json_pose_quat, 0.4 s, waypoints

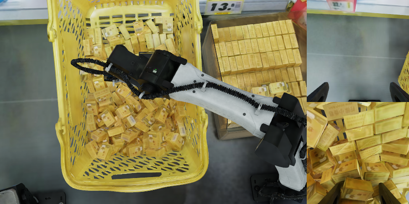R 304 -11 149, 48 -7 -87, 87 -6 48, 59. L 276 395 294, 45 0 -89, 2 -100 0, 94. Camera -19 18 985, 28 -2 -96, -8 -100 0
{"right": {"position": [0.304, -0.011, 0.149], "rotation": [0.196, 0.712, 0.656, 0.157], "gripper": 0.059}, "left": {"position": [0.276, 0.395, 0.294], "rotation": [0.000, 0.973, 0.008, 0.231], "gripper": 0.094}}

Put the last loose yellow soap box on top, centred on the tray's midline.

{"right": {"position": [0.304, -0.012, 0.149], "gripper": 0.049}, "left": {"position": [0.275, 0.395, 0.294]}}
